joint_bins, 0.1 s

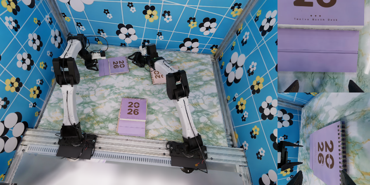R joints 25 152 125 -9 -40 49, 561 67 75, 31 84 -44, 12 -49 -86, 53. L joints 7 145 131 -73 22 80, 503 309 47, 9 -36 -93, -96 -29 2, 70. Camera -160 -27 883, 50 2 -87, 9 -100 3

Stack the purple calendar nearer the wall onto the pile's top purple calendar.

128 128 128 128 128 128 142 128 128 128 128 128 128 190
